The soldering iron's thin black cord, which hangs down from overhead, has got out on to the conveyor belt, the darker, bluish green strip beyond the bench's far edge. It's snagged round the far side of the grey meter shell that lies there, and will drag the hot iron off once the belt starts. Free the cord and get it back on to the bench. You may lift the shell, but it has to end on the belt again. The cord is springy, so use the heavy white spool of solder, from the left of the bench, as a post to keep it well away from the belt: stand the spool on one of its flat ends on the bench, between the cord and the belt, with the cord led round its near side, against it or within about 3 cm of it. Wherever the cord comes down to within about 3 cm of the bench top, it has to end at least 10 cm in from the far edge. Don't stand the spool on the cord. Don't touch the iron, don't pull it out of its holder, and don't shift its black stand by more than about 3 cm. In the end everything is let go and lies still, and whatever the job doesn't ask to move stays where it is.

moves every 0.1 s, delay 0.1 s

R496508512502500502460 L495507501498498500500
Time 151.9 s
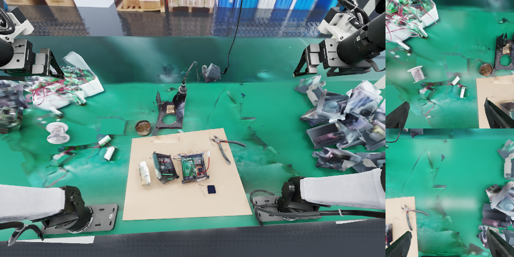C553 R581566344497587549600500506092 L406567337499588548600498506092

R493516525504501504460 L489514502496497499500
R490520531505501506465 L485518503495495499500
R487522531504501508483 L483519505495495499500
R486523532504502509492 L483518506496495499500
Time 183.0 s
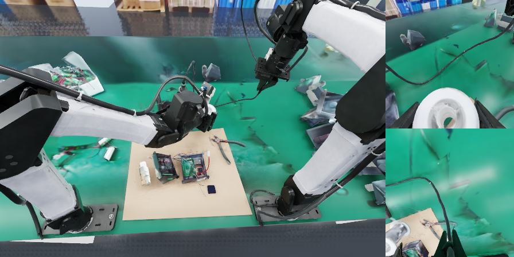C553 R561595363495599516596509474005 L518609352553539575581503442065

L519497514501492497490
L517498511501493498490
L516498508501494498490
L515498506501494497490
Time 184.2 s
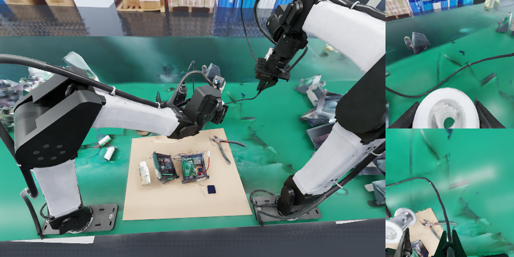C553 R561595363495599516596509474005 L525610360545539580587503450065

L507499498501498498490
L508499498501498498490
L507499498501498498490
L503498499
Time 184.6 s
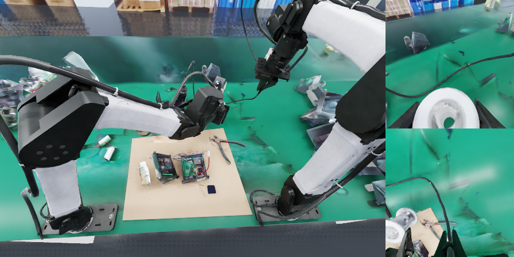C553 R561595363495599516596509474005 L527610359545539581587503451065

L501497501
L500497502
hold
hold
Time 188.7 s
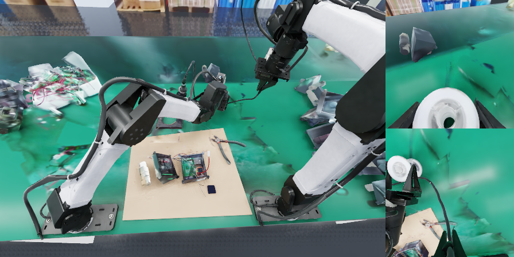C553 R561595363495599516596509474005 L534628393536537586592501461065

hold
hold
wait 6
L500501500500500500519
L500501500500500500519
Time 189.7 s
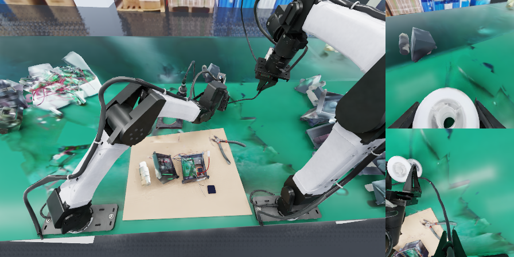C553 R561595363495599516596509474005 L534628393536537585592502460067

L500501500500500500516
L500498502
L500497502
L500497502
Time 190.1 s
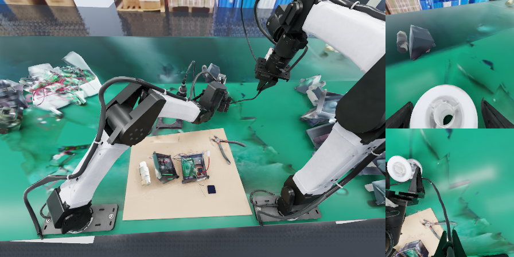C553 R561595363495599516596509474005 L534629392537538585591502459083

L500497502
L500498502
L496488491
L491479480
L489473474
L491464471502500497500
L491465469501501497500
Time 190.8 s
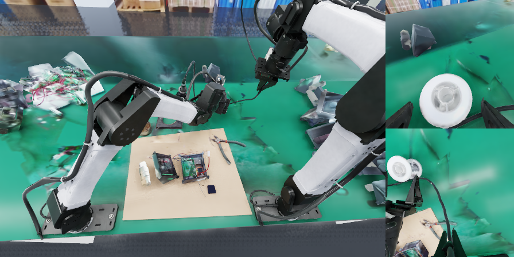C553 R561595363495599516596509474005 L531625386538539584591503458083

L490474471
R501506508501498500496 L491478469499502499500
R502512515502496500496 L491481466498503500500
R503516518503495501496 L491483467498503500500
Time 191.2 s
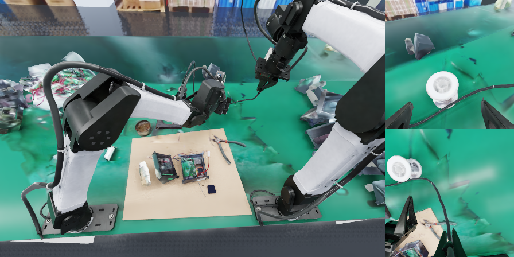C553 R562597365495599516596509474005 L528615374542539582589503454083

R503517521504494501496 L491480467498504500500
R502516522504493501496 L490479466497505501500
R501515521504493502496 L490482469496505501500
R501516521504492502496 L490479470496506500500
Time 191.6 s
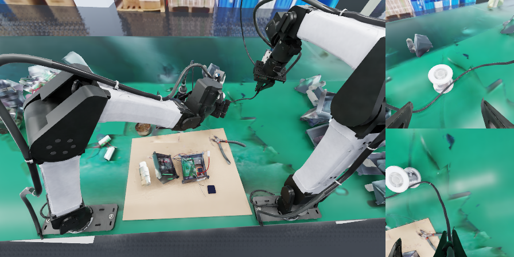C553 R563603371494598519597510479005 L525606364545541580586503450083

R500516520504492502496 L489481470495507501500
R499515520504493502496 L489483471495508502500
R498510513503494502496 L494489480496506500500
R498508511503495502496 L496492483496505500500
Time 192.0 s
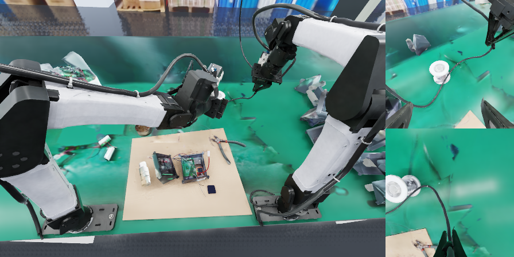C553 R564607376492597522598512484005 L521599356549543576584502445083

R498507512503496502496 L495499484496505502500
R498508512503496502496 L495499483496505503500
R499508511502497502496 L496496485497505502500
R498506509502497502496 L497496487498504501500
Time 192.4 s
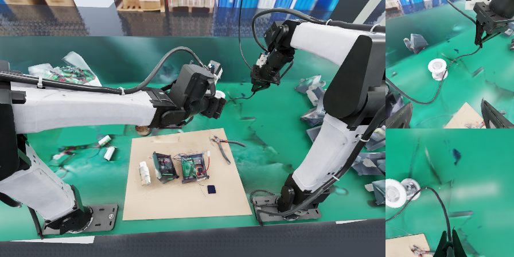C553 R564610379490597523598513488005 L519595352551546572581501441083

R498504509503497502496 L498499489498503501500
R498504508503497502496 L498502490498503502500
R498504507502497501496 L498503490497503503500
R498505508502498501496 L497502490497503503500
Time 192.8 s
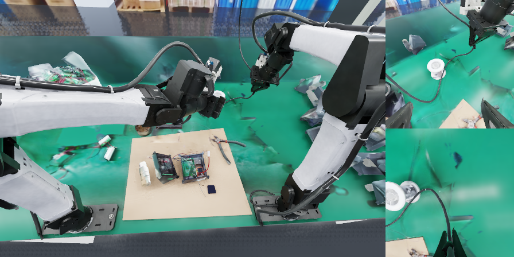C553 R565611380489596525598514489005 L518593349553548570580501440083

R498504508502498501496 L498501492498503502500
R498502506 L500500494
R498501505 L501502496
R498501505 L501505496
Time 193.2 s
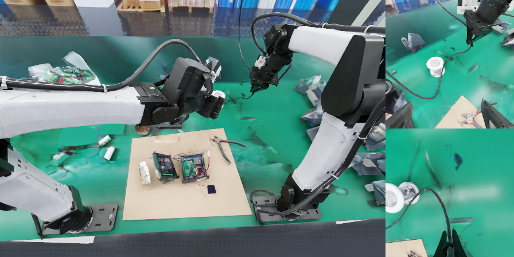C553 R565612381489596525599514490005 L517592348553548569579500439083

R498501505 L501505497
R497500504 L501505497
R498500503 L501504498
R498500502 L500503498
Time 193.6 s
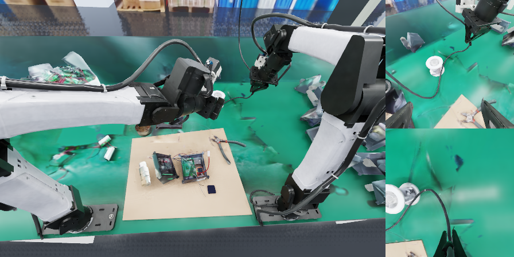C553 R564612382488596526599514491005 L518592348554549569578501438083

L500503499
L500503500
L500502500
L499502500
L500502500
L500502500
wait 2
R500500500500500500540
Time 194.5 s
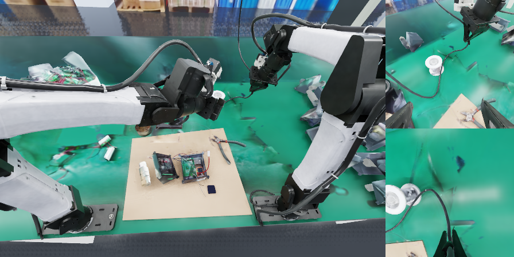C553 R564613382488596526599515491005 L518593347554550568578501438083

R500500500500500500540
R500500500500500500526
hold
hold
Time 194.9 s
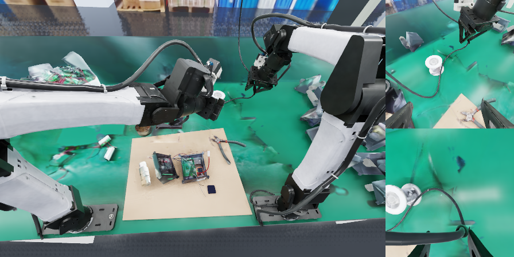C553 R564613382487596526598515492044 L518593347554550568578501438083

hold
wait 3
R507487484
R513474469
R519461460506499500500
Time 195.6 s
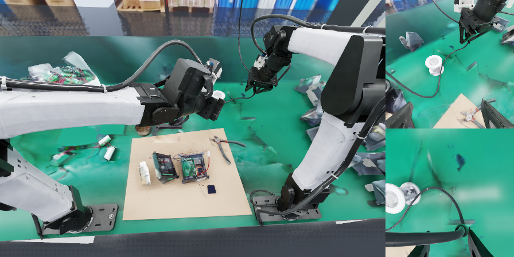C553 R565613378488597522599515491045 L518593347554550568578501438083

R520449462515497501500
R520451465520494502500
R519457468522492502500
R518464467522491502500
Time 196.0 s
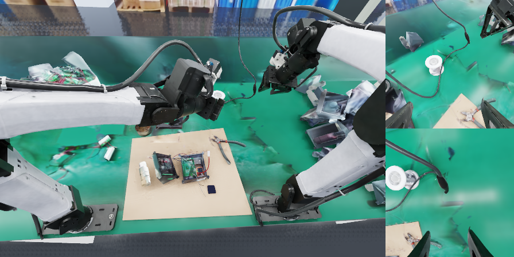C553 R573600366486591539598517495045 L518593347554550568578501438083

R516465466522490502500
R508473477515492501500
R500483489509493501500
R495493497504495501500
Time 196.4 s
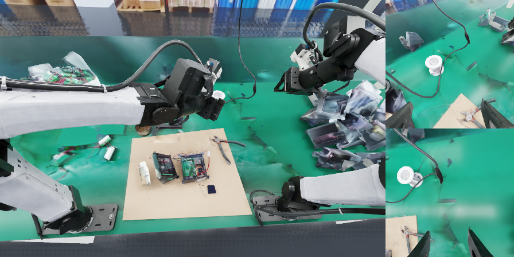C553 R578591359482583553598518504045 L518593347554550568578501438083

R497497498502497501500
R499495499
R499495499
R500495499
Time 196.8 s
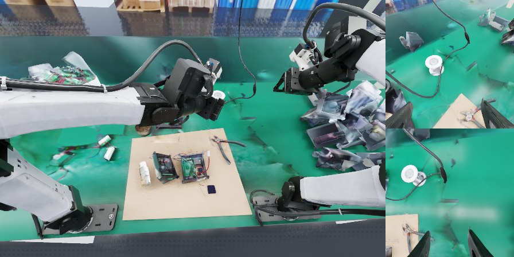C553 R577592358480583553598519507045 L518593347554550568578501438083

R500496499
R500496499
R500498499
hold
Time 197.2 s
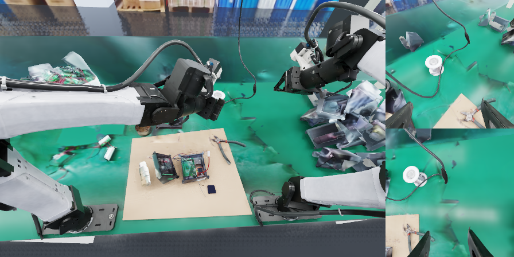C553 R577591358480582554598519507045 L518593347554550568578501438083

hold
hold
hold
hold
